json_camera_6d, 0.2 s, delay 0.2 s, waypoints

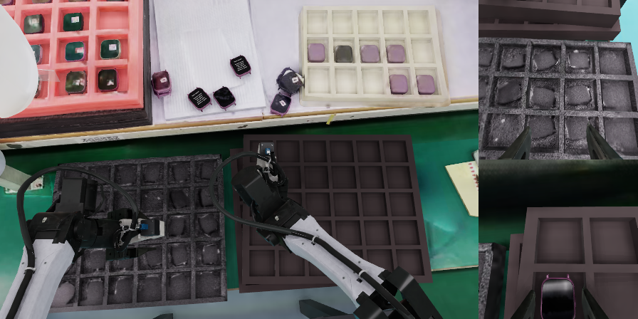R 56 36 892, -2 -42 91, 100 -1 2, 44. L -200 170 809, 63 20 75, 8 94 -32, 53. Camera 949, 0 -30 -95
{"right": {"position": [0.056, 0.036, 0.892], "rotation": [0.001, -0.910, -0.415, 1.000, -0.006, 0.016], "gripper": 0.044}, "left": {"position": [-0.200, 0.170, 0.809], "rotation": [0.774, -0.261, -0.577, 0.081, 0.944, -0.319], "gripper": 0.053}}

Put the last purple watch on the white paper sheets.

{"right": {"position": [0.056, 0.043, 0.908], "rotation": [-0.018, -0.923, -0.383, 1.000, -0.015, -0.011], "gripper": 0.043}, "left": {"position": [-0.200, 0.170, 0.809], "rotation": [0.770, -0.256, -0.584, 0.074, 0.945, -0.317], "gripper": 0.054}}
